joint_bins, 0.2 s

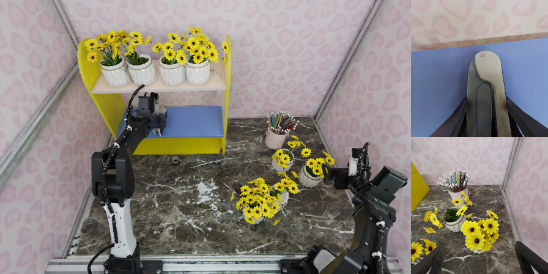R joints -43 56 38 -14 -40 -21, 295 -426 218, 91 4 -42, 3 -100 -2, 94. L joints -4 120 102 -23 0 1, 588 267 174, 75 -6 -66, -7 -100 0, 44. Camera -113 44 881, 64 1 -77, 0 -100 -1

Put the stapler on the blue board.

128 128 128 128 128 128 255 128 128 128 128 128 128 225
